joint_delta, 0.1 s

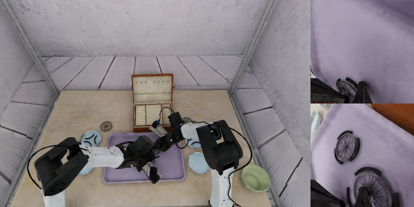R joints 21 114 62 -19 -43 -17, 325 -62 23, -2 72 -69, 69 -49 -53, 0. L joints -52 109 57 -3 6 97, 257 -54 15, 27 -50 -82, -40 72 -57, 0. Camera -120 -51 869, 66 -2 -75, -1 -100 1

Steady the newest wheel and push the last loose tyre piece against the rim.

R496511496482538493500 L495505498515483488500
